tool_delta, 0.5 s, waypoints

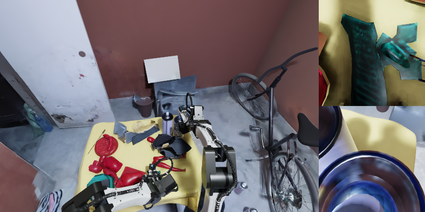R 122 764 579, -32 74 59, 89 2 46, 94. L -43 871 273, -6 89 45, 99 2 11, 48. Camera 889, -1 72 70, 100 2 0

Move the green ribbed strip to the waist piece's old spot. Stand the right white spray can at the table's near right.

R514501503498505499501 L500499506501500502499
